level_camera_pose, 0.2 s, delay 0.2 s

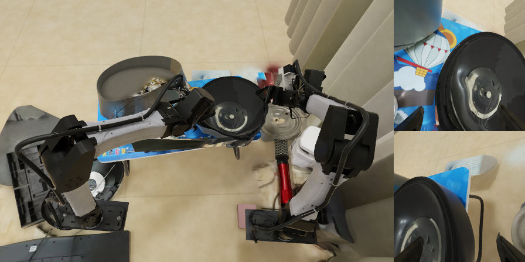R 276 750 548, -54 59 59, 82 51 24, 84. L 10 699 446, 23 70 68, 88 -44 15, 84. Camera 824, 1 89 46, 100 -1 0
R569687387446559559582551524084 L503675361523570568588456515084

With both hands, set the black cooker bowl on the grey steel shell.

R569689386446560558583551524085 L501682359523575562589458519085
